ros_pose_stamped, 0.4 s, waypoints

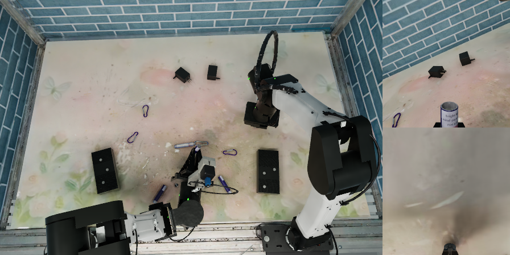R 351 -227 21, -2 0 -100, -26 -97 1, 2. L 232 -19 131, 99 -16 -5, -17 -91 -37, 12. Camera 52 -13 828, 35 0 -94, -3 -100 -2
right_pose: {position: {x: 0.3510, y: -0.2269, z: 0.0206}, orientation: {x: 0.991, y: -0.131, z: -0.009, w: 0.003}}
right_gripper: {position: 0.0023}
left_pose: {position: {x: 0.2324, y: -0.0195, z: 0.1309}, orientation: {x: -0.699, y: 0.193, z: -0.685, w: 0.075}}
left_gripper: {position: 0.0124}

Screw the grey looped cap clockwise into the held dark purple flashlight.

right_pose: {position: {x: 0.3406, y: -0.2069, z: 0.0966}, orientation: {x: 0.994, y: 0.095, z: 0.025, w: -0.044}}
right_gripper: {position: 0.0000}
left_pose: {position: {x: 0.2314, y: -0.0202, z: 0.1309}, orientation: {x: -0.698, y: 0.194, z: -0.685, w: 0.074}}
left_gripper: {position: 0.0000}
